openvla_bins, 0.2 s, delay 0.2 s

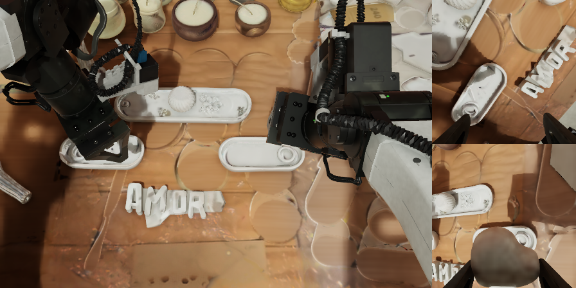R 115 -25 586, -20 -3 98, 96 21 20, 68. L -159 -11 595, 23 50 84, 54 65 -53, 81. Camera 625, 0 -46 -89

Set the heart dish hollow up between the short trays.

114 135 112 144 109 136 146 135 128 120 113 126 102 232
